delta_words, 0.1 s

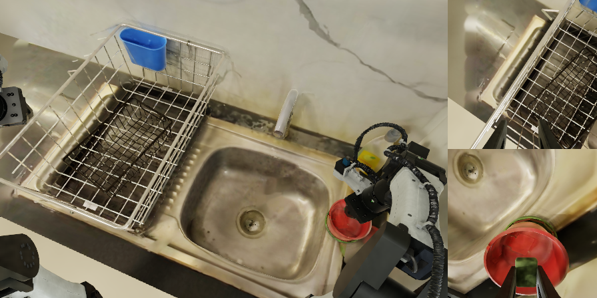R 321 710 248, -11 99 8, 89 6 46, 21. L -427 489 381, -10 85 52, 98 0 19, 34. Camera 948, 0 86 52, 100 0 0

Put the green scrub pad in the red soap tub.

R right 6 up 19 near 9 tipaway 1 tipright 2 close 5 L right 0 tipaway 0 close 1
